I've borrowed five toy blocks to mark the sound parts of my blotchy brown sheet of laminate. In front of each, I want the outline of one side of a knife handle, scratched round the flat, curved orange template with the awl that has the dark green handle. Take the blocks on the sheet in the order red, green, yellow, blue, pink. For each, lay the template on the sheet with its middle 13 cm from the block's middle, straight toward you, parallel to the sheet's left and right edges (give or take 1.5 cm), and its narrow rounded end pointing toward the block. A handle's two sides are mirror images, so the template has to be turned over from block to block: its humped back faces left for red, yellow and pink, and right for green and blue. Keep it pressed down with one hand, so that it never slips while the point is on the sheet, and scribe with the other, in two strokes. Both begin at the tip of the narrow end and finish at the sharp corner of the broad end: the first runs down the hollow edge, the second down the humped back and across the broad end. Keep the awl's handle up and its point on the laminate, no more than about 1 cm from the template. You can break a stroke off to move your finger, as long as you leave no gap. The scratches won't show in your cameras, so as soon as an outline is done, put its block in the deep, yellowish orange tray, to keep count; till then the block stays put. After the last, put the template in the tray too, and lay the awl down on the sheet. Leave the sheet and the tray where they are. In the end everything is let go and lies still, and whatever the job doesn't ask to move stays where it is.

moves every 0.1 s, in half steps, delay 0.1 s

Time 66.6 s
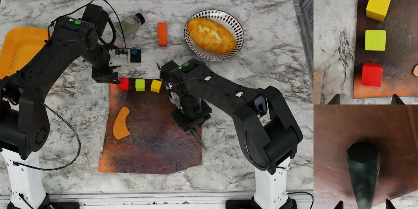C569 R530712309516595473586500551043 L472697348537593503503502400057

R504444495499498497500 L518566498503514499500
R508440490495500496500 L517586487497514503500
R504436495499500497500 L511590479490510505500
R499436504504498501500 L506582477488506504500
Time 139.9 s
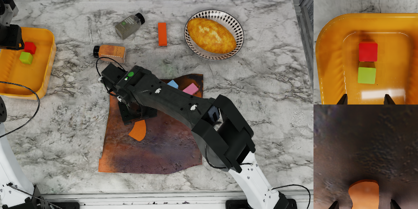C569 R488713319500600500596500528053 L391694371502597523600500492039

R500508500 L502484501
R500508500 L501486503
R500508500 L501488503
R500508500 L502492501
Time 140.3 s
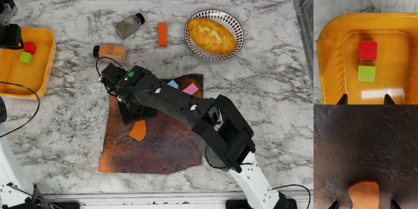C569 R488713319500600500596500528053 L391693370502597523600500492039

R500508500 L502496501
R500508500 L502496501
R500508500
R500508500
R500508500
R500508500
R500508500
R500508500
R500508500
R500508500
R500508500498500499460 L514464528528492491540
R500508500498500499460 L530430556553482480540
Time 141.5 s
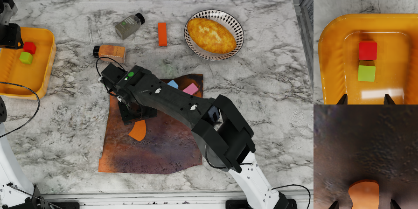C569 R488713319500600500596500528044 L391692371502597524600500493047

R503508499499500497465 L564412542569474458528
R505508497497500497471 L588396532581470441508
R500490500498500499471 L617404491575474422505
R495470503501500503471 L635410467570478412500
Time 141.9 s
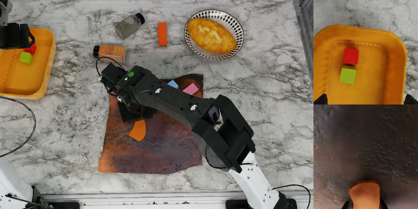C569 R488713319500600500596500528030 L400685369513587547598483504082

R482446504503502511490 L646420448558488403500
R472422509504504520490 L653424433549498398500
R451398520508510547490 L651422426539510397500
R436376527513516570490 L650424417532520399500
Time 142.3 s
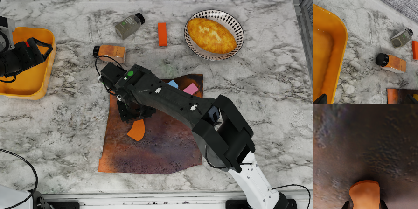C569 R486712319497600499596503527030 L420678355540563567580441507082

R435348535516520596490 L648422412526532403500
R434322547523524615490 L646424403520540408500
R447314545524520624490 L642424398513548416500
R458314539526514625490 L638424390509556423500
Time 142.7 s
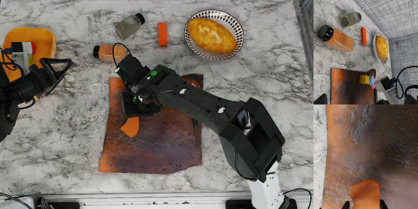C569 R484702320463593503592536517030 L442672339569532565545411496082

R468320527530504620490 L633440393499558432500
R477318520533496616490 L629458393493560441500
R485316514538488612490 L617480410488554454500
R493312508543482609490 L607498426484544465500
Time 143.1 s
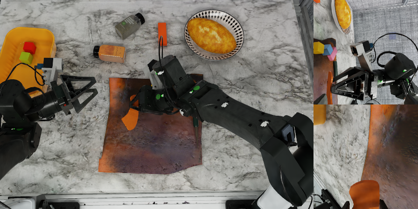C569 R486691321426566511567574511030 L464668324590507542511401494082

R499328502547476600490 L580506449488530479500
R504346493547470592490 L562514466492520491500
R510358489551466580490 L534516482497508497500
R515370486552464572490 L516520491497504501500
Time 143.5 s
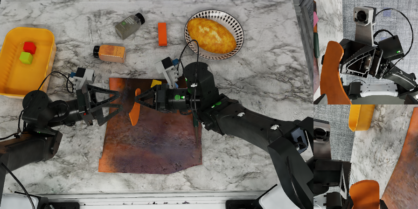C569 R489682322407535513537591519030 L478670316597501524500400503082

R516396491547470556490 L504514495
R517418493540474545490 L502512494
R512442502528484529490 L502512494
R509468511518494516490 L502512494
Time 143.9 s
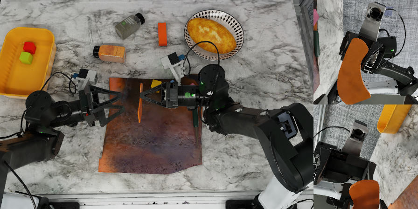C569 R491676323400507504508594534030 L479671315597501524500400504082

R503468509513498511490 L502512494
R500462506514498509490 L501512496
R501456504514498509490 L501510496
R501454504516498510490 L501504498
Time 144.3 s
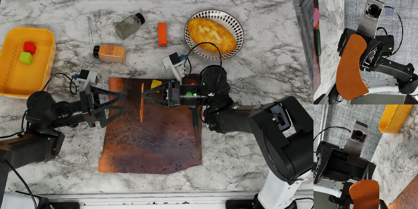C569 R492677323400505503506594533030 L479672315597502523501400505082

R501454504516500508490
R501454504516500508490
R501458504515500507490
R499458504515500507490
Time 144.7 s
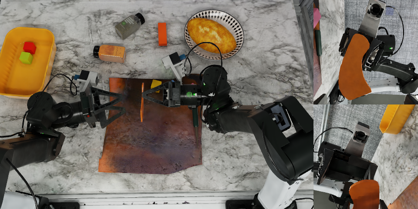C569 R492677323400504502505594534030 L479672315597502523501400504082

R499464504513500506490
R499474502509500505490
R500488500
hold
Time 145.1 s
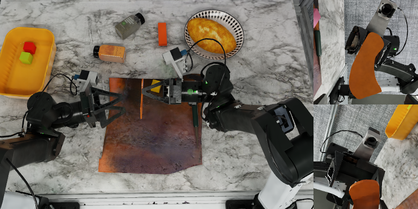C569 R492672324400501502502592540030 L479672315597502523501400503082

hold
hold
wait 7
L508494513504494499500
L518488527509488497500
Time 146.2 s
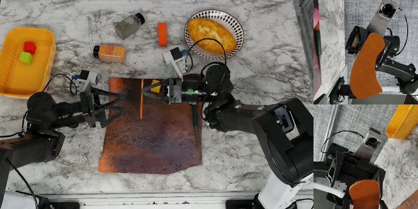C569 R492671324400500502501592540030 L479672315597502524501400503082

L539490530509490497500
L553490530509492497500
L555492518505496497500
L550498508503498499500
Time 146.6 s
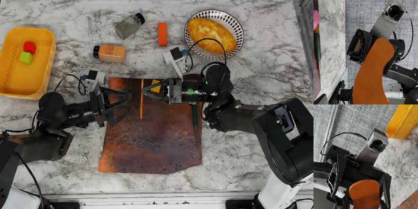C569 R492671324400500502501592540030 L486674316597502525501400504082

L535496503503500499500
L524492504503502499500
L514484509505502497500
L507484511505500497500
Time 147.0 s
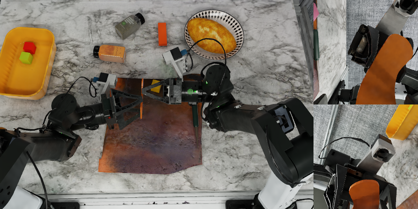C569 R492671324400500502501592540030 L491676315597503523502400505082

L505486510
L506488508
L504488508
L504488508
L504490508
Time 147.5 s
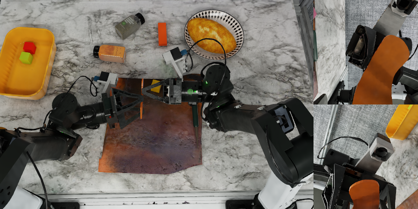C569 R492672324400501502501592540030 L492675316597503523502400504082

L503492505
L501496503
hold
hold
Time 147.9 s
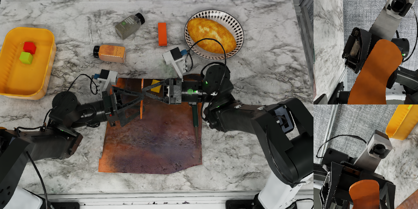C569 R492672324400501502502592540030 L492674316597502524501400503082

L500500500500500500460
L500500500500500500460
L500500500500500500460
L500504500498500499460
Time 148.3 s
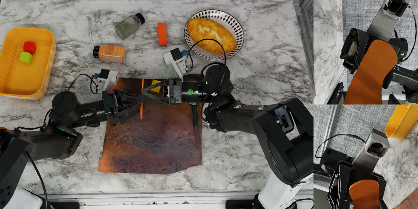C569 R492672324400501503502592539030 L492673316597501523501400502047

L498504499498500499460
L498504499498500499460
hold
hold
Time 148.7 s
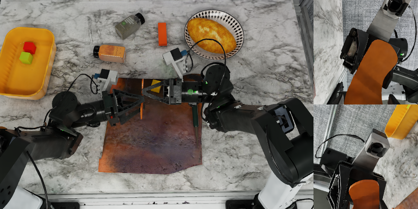C569 R492672324400501503502592539029 L492673316597501523501400502047

hold
hold
hold
hold
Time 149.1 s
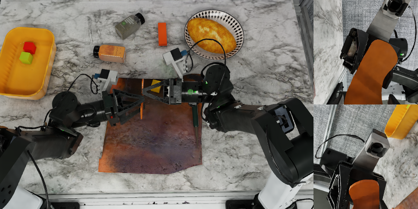C569 R492672324400501503502592539029 L492673317597501523500400502047

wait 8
R500498500502498501517
R500498500502498501517
R502490494504496501515
R505490491502494501500
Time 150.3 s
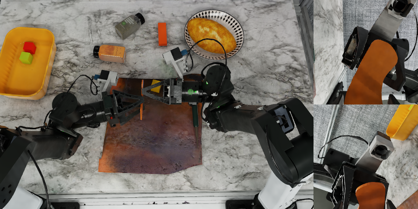C569 R492671324400500502501591541045 L492674316597501523500400503047

R523494489499494497500 L501496503
R541496486497494497500 L501496503
R565522490484504486500
R578554494468512477500 L501498504
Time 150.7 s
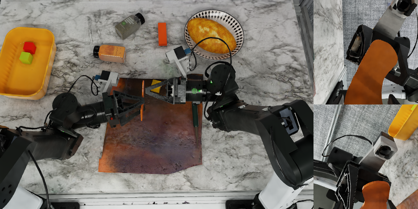C569 R496669324400499502500590543045 L493674315597501522500400503047

R580598489446526459500 L501496504
R578630480429534447500 L501492503
R573632463427536433500 L501492503
R575626458430538426500 L501492503
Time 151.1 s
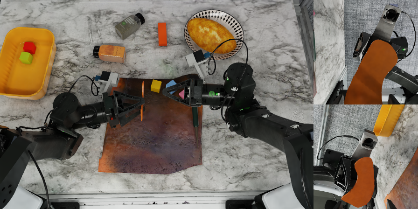C569 R506672323401510511513594531045 L493675316597502523501400505047

R577618446432532418500 L501492503
R582606439436526413500 L501492503
R584600438438514408500 L502492501
R587602428437508405500 L500494500
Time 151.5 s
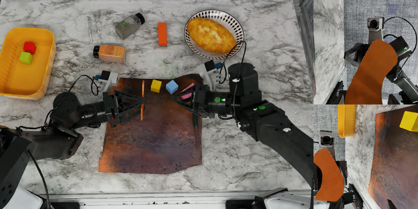C569 R516681320415547523549587502045 L493674316597502523501400504047

R590594427438498403500 L500496500
R588586420438492401500
R589574422438482401500 L500496500
R590560420438476401500
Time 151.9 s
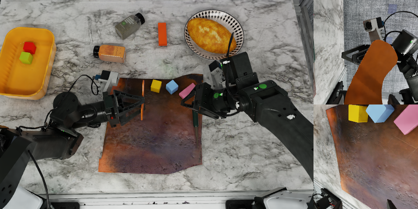C569 R524686318441580514579560487045 L493674316597502523501400504047

R586550427439468406500
R583544429438464408500
R573546434439464418500
R563546437441468430500
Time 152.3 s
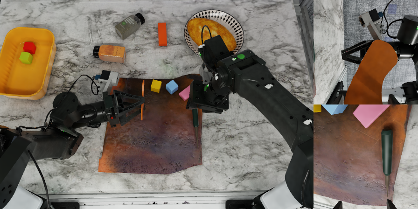C569 R530691318475597494596525491045 L493674316597502523501400504047

R540540450453476451500
R520532465464484469500
R516518465473490478500
R522512461474494483500
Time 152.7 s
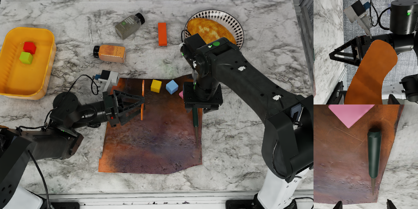C569 R530696319493598482600507498045 L493674316597501523501400503047

R528510455474496483500
R528510455474496483500
R528510455474496483500
R528510455474496483500
R525508456475496485500
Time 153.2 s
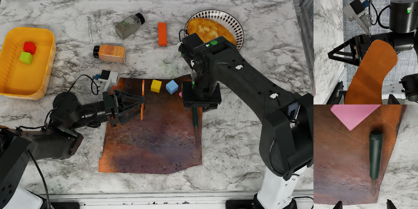C569 R530697319494598481600505499045 L493674316597501523501400503047

R522502461481496487500
R516496470486498491500
R512496477489498494500
R507498485492500497500
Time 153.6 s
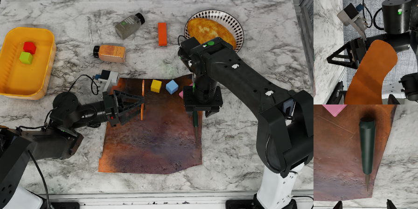C569 R533698315499596474600501500045 L493674316597501523501400503047

R505498491
hold
hold
hold
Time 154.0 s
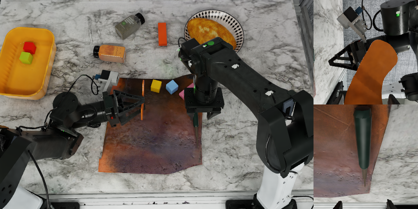C569 R533697314501596471600499501045 L493674316597501523501400503047

hold
R491514514505500504494
R485528525511500506494
R482552530513500506500 L501500498500502500490
R482572530511500506500 L501500496
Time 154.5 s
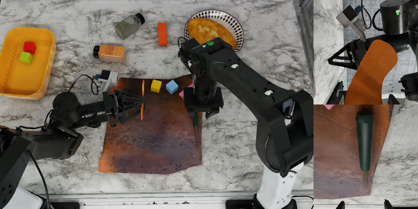C569 R533698315500596473600500501040 L493674316597501523501400503047

R489578515505500504500 L493500496499502504490
R491576508504500501500 L483502494
R496556499502500501500 L469536498481492519490
R497540495500500500500 L457578502462482532490
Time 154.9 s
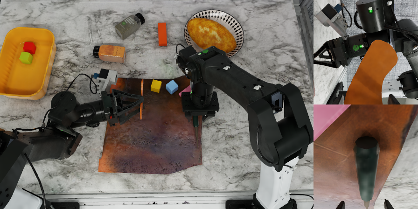C569 R532708315500596472600500501040 L492672316597501523501400501047

R497524495 L458616494449472552490
R499518496500500500500 L456642485439466568490
R497512495 L462644468440466585490
R497510497 L467636455447472596490
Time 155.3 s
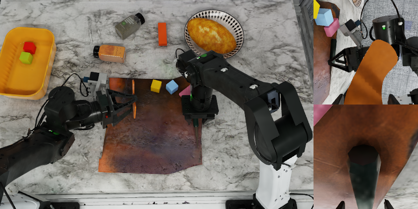C569 R533712314501596471600499501040 L486679318591524535519403517047

R497510497 L472620451456484606490
R496510499 L463618452462490612490
R498508499 L460606455469498616490
R498508499 L458594456476506616490
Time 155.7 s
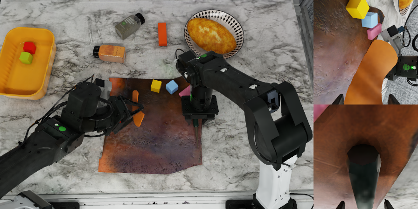C569 R533712314501596471600499501040 L488688314570562536555422530047

R498508499 L460582461482514616490
R497504501 L460570463487520616490
R497504501 L470560471492526611490
R497504501 L479554476496530606490
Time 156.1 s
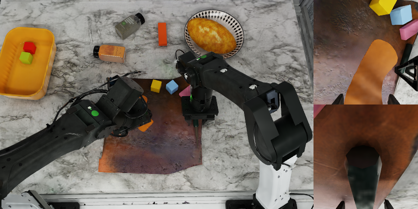C569 R533713314501596471600499501040 L492693313537588530586456524047

R497504501 L495558484500528589490
R497504501 L509564492501526572490
R497504501 L508578494501518549490
R497504501 L508584501498510531490
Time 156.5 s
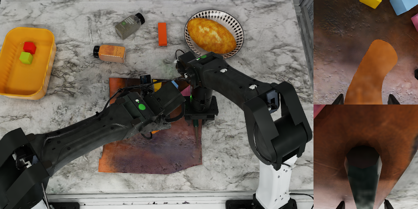C569 R533713314501596471600499501040 L501698313511595530599486509047

R497504501 L486586491494504523490
R497504501 L477584486491500520490
R497504501 L467568480491498520490
L458562475489498521490
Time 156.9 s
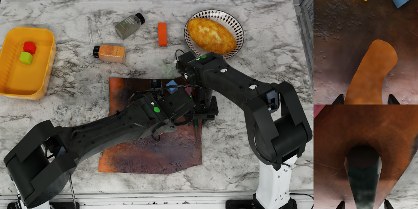C569 R533713314501596471600499501040 L504706313507595529599491505047

R497504501 L458552475489498521490
R497504501 L461546477490498522490
R497504501 L463544477491498520490
R497504501 L461544477491498520490
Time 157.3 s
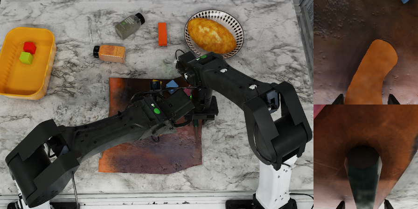C569 R533713314501596471600499501040 L503708313506596529600492505047

R497504501 L461542478491498520490
L461542478491498520490
L467536480492498518490
R497504501 L475522487494498513490
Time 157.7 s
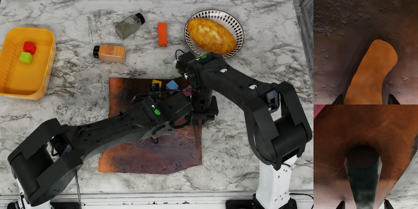C569 R533713314501596471600499501040 L501712312502596527600496505047

R497504501 L484508492496498507490
R497504501 L493500496
L497498497
R497504501
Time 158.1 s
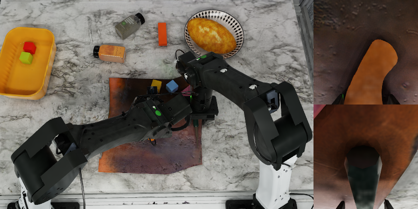C569 R533713314501596471600499501040 L498714311498597525600500506047

R497504501
R497504501
hold
R497504501 L502498501500502500516
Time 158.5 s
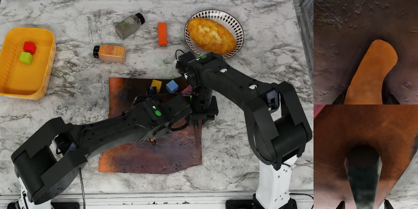C569 R533713314501596471600499501040 L498714311498597525600501506047

R497504501 L502498501500502500516
R497504501 L500496500500502500514
L498494499499500502500
R497504501 L501466498501502498500
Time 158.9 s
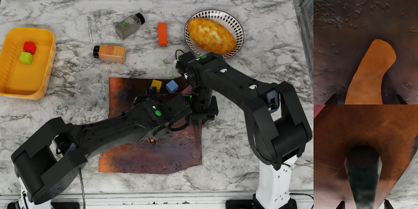C569 R533713314501596471600499501040 L498714310497597525600501506060

L507440498501502496500
R497504501 L523414499501506484500
R497504501 L543392504502510469500
R497504501 L565384503505518441500
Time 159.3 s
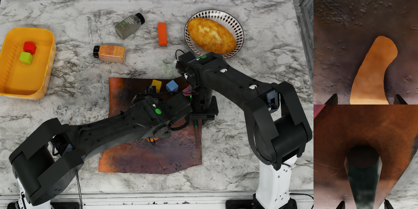C569 R533713314501596471600499501040 L497711310496597523600503506060

R497504501 L576388500506528420500
L568396498512538401500
R497504501 L563400502519546386500
R497504501 L542412499531550388500
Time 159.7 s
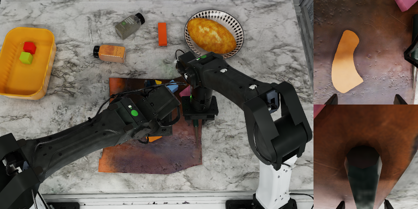C569 R533713314501596471600499501039 L502697307531592524595469496060

L535412497541552391500
R497504501 L518444491541546410500
L506472489535538427500
L489502488521522456500
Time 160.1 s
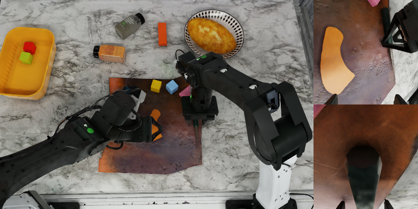C569 R533713314501596471600499501039 L498697304567571522574436481060

L477518488507510479500
L494496498507506485500
L506480506511506487500
L516472510511508485500
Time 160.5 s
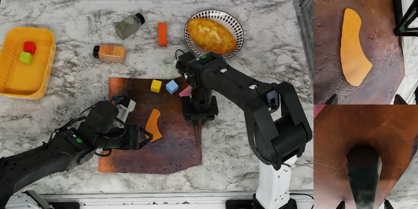C569 R533713314501596471600499501039 L493705301571567520570432480060

R497504501 L516472510511508485500
R497504501 L515474507511508487500
L515474507511506487500
R497504501 L513478506508506488500
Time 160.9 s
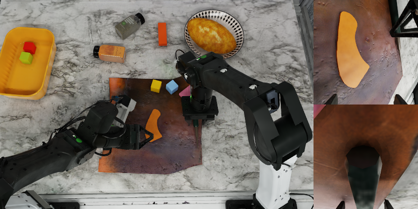C569 R533713314501596471600499501039 L493703302573565520568430478060

L509482505507504492500
R497504501 L505488504504502495500
L502494501
hold
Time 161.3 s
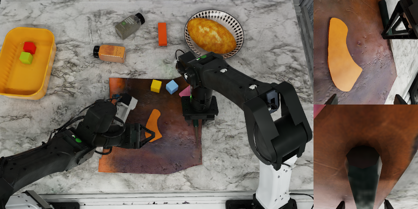C569 R533713314501596471600499501039 L495701302576561520565428474060

hold
hold
R497504501
R497504501500500500460 L499498502502500501460
R497504501500500500460 L501496503502500501460
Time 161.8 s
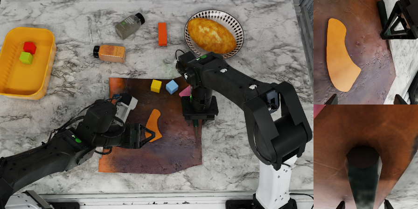C569 R533713314501596471600499501039 L495701302577561520564428474060

R502504501501500498483 L504496508505498497460
R502502501501500498489 L509496511506498496477
R503496499499500497489 L517502518508498494488
R503488497499500497489 L522512522508498494500
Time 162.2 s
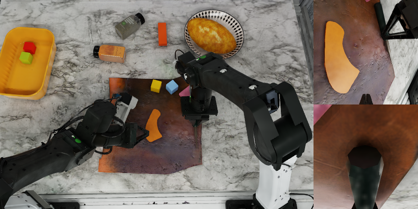C569 R532713314500596471600500501012 L495700303577560521564428473000

R503464503503500499490 L525536519505498497500
R502440507506500500490 L525550515
R490416528524496504490 L519556506497496503500
R480392548542494508490 L513556498494498504500
